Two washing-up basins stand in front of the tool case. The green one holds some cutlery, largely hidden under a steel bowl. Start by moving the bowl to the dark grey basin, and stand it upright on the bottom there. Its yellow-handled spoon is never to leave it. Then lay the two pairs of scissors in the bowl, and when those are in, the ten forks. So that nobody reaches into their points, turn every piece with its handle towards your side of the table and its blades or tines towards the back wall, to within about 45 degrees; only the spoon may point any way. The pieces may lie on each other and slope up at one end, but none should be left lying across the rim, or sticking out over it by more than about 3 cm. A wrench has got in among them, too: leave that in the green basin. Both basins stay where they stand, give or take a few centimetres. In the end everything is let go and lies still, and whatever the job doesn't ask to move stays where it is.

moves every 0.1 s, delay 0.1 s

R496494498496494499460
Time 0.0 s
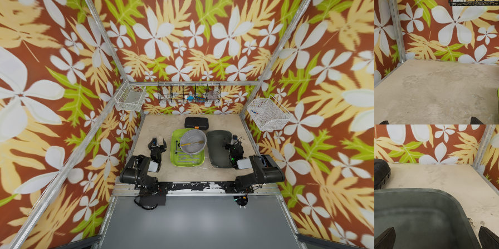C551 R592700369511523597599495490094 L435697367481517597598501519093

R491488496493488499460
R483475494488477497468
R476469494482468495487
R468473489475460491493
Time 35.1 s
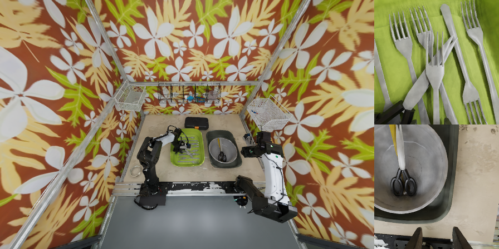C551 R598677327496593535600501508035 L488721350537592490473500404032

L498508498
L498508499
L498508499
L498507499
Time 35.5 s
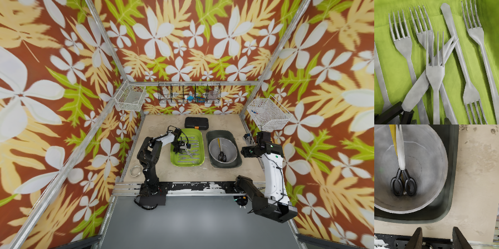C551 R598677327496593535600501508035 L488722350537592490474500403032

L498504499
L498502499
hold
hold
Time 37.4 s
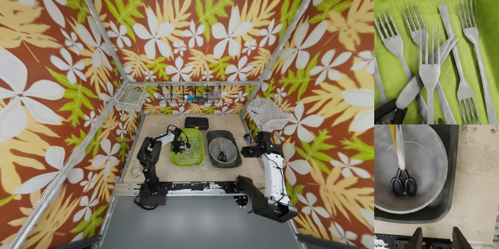C551 R598677327496593535600501508035 L487718349535593487476496403018

L487428505503501498490
L488440498
L492462493
L496477494
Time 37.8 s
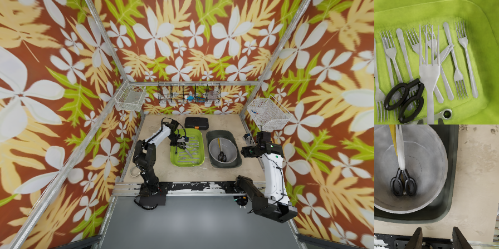C551 R598677327496593535600501508035 L484700353536593491477499403018

L498484496
L500484501503502498490
L501484503504502498490
L501484505505501497490
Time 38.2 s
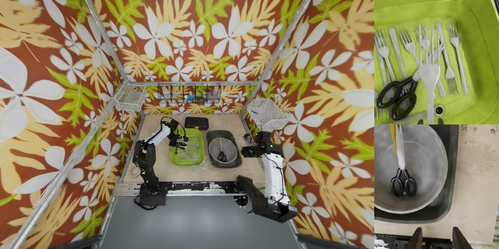C551 R598677327496593535600501508035 L482699350534593487476495403018

L502486505504501497490
L501490503503501498490
L502494501
L502498499
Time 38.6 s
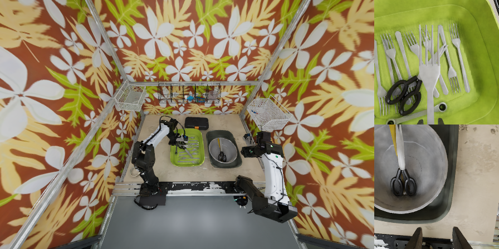C551 R598677327496593535600501508035 L482695352536593490475499403018

hold
hold
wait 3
L505507497501507501490
L508513494501514503490
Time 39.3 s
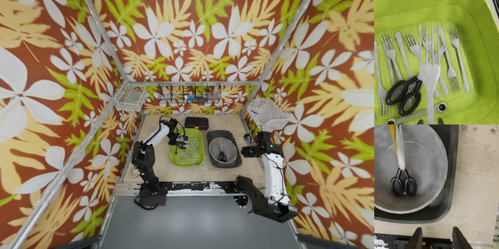C551 R598677327496593535600501508035 L482695352536593490474499403018

L514526489503525506490
L518539485503534509490
L516553486504536511490
L510562487504534511490
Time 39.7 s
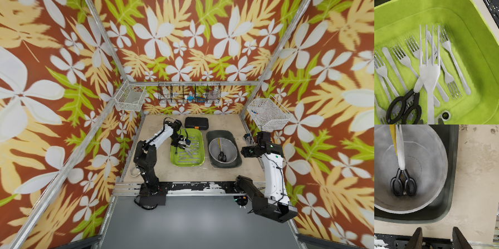C551 R598677327496593535600501508035 L489699348531594485452502412018

L502559492503524509490
L499553498503516507490
L497540503503508505490
L497532503502505504490
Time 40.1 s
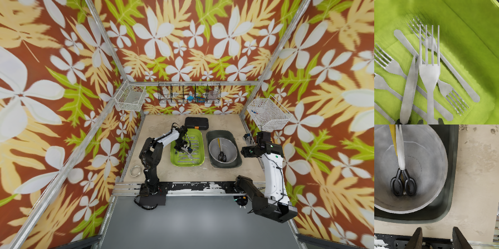C551 R598677327496593535600501508035 L491712344522596481432501426017

L496524501501503504490
L496520499500502504490
L495518496499501505514
L494518495498501505509
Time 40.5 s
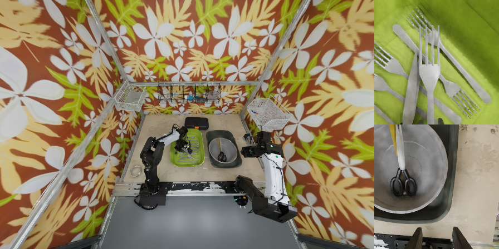C551 R598677327496593535600501508035 L492715346523596484431504428018

L494517494498501505506
L493517494497501506500
L494515495497501505500
L496510497498501503500
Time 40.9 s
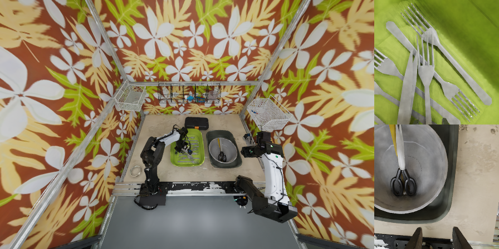C551 R598677327496593535600501508035 L491718345520596483430502428027

L497504499
hold
hold
hold
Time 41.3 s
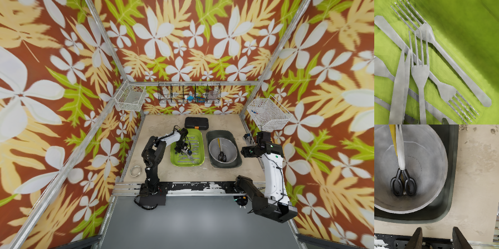C551 R598677327496593535600501508035 L490720344518597481430499429027

hold
L500491500
L500483501
L502469507502501501524
L504455515503503502524
L505447528506506504514
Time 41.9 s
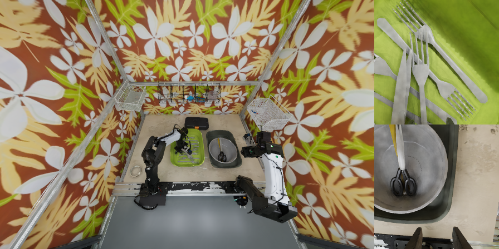C551 R598677327496593535600501508035 L491716346517597482429499429043

L504448534506509507500
L500462529503509509500
L496474521501509510500
L491487506498506509500
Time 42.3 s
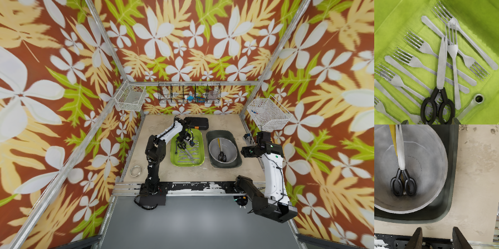C551 R598677327496593535600501508035 L495700360515599492424506435050

L491493498497504506500
L492496493497502504500
L495497496498501503500
L497497498
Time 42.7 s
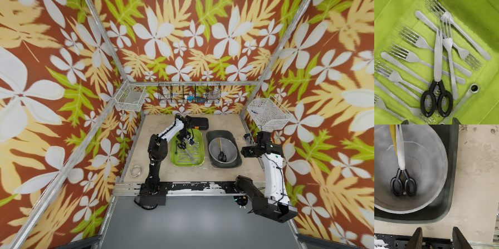C551 R598677327496593535600501508035 L494698361509599490421501438050

L498497499
L499497500
L500498500
hold
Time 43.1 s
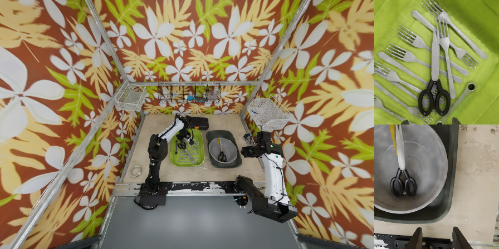C551 R598677327496593535600501508035 L493698360507599489421499439050

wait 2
L503512498
L505523495500501499500
L507540492
L509550492501502499500
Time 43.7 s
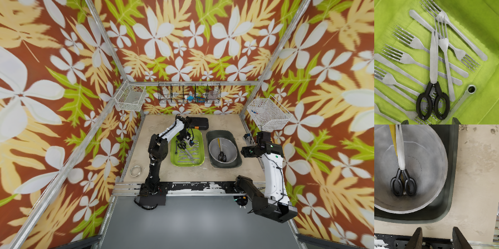C551 R598677327496593535600501508035 L493702359506599487421497439050

L511543497503501497500
L511536503505500496500
L510526506505499496500
L507522505504498497500
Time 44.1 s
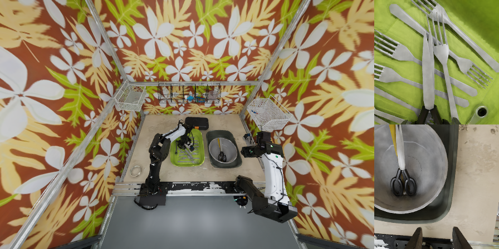C551 R598677327496593535600501508035 L494715355505599486419496441050

L506519503503498498500
L505518500
L503518499
L502518498
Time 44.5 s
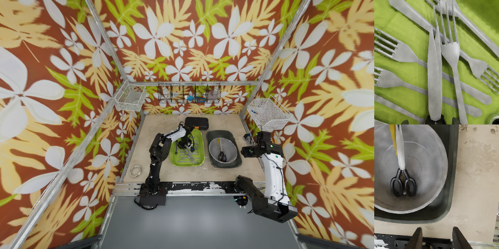C551 R598677327496593535600501508035 L495719356507599489419499441050

L501516498
L500514497
L500511497
L500510497
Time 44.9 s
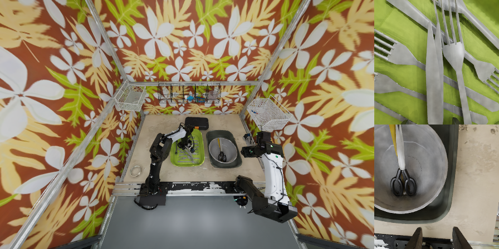C551 R598677327496593535600501508035 L496722356507599489419499441050

L500510497
L500510497
L500510497
L500510497
L500510497
L500510497
L500510497
L500510497
L500510497500499500460
L500510497500499500460
L496510494498498501468
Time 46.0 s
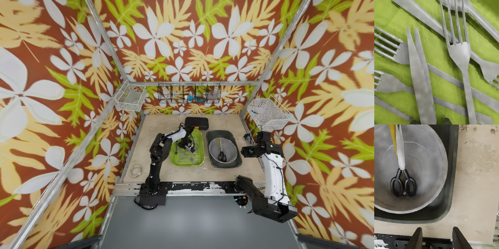C551 R598677327496593535600501508035 L497722357509599491419502441030

L495510493497498502474
L495510493497498502474
L495510493497499502474
L495503494497499502490
L495497494497499502490
L495479495497499502490
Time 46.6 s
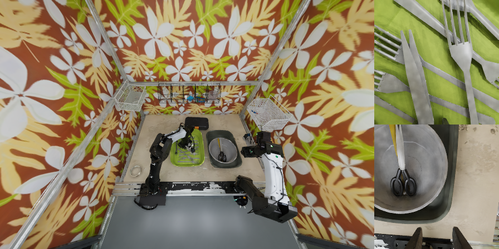C551 R598677327496593535600501508035 L497722357509599491419502441027

L494462497497498502490
L495441501
L496428504
L494432501
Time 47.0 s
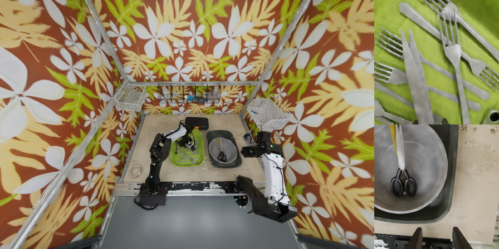C551 R598677327496593535600501508035 L497713358508599489419500441027

L490441496
L488461493
L489476493
L491485494
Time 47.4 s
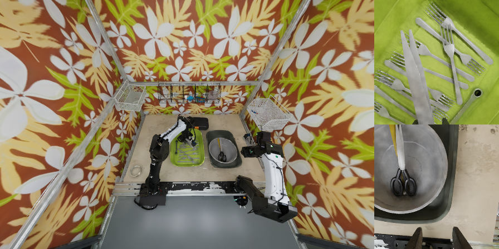C551 R598677327496593535600501508035 L497699359507599489419499441027

L494487498
L496487500
L497487501503500498490
L498488502503500498490
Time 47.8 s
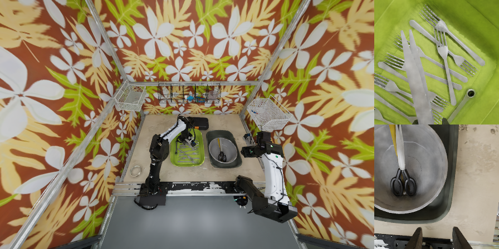C551 R598677327496593535600501508035 L496699357506599486419496441027

L499488502503500498490
L500490501
L500494501
L501498501
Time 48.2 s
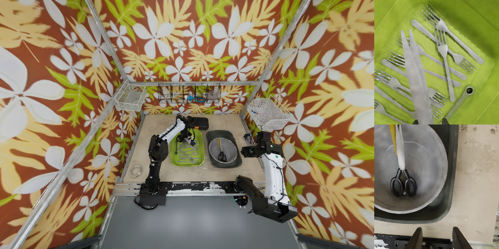C551 R598677327496593535600501508035 L495696357507599488420499440027

hold
hold
hold
hold
